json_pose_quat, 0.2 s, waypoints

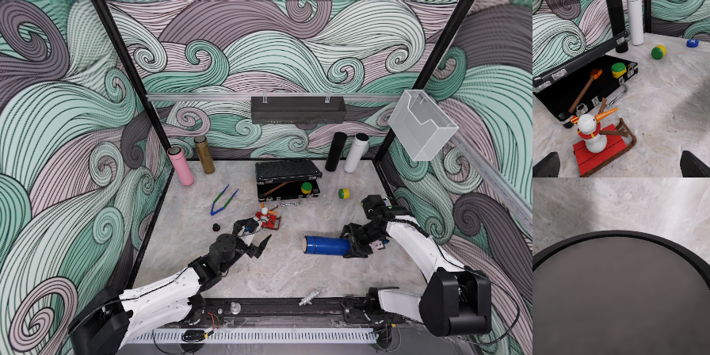R 185 -226 113, 0 43 -90, -100 1 1, 65. L 230 83 171, 74 -62 -24, -66 -73 -16, 88. Camera -131 56 876, 65 0 -76, 0 -100 -1
{"right": {"position": [0.185, -0.226, 0.113], "rotation": [0.153, -0.688, 0.692, 0.156], "gripper": 0.065}, "left": {"position": [0.230, 0.083, 0.171], "rotation": [0.162, 0.718, -0.328, 0.593], "gripper": 0.088}}

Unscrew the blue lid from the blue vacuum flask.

{"right": {"position": [0.185, -0.227, 0.114], "rotation": [0.153, -0.689, 0.691, 0.155], "gripper": 0.050}, "left": {"position": [0.219, 0.057, 0.181], "rotation": [0.200, 0.643, -0.423, 0.606]}}
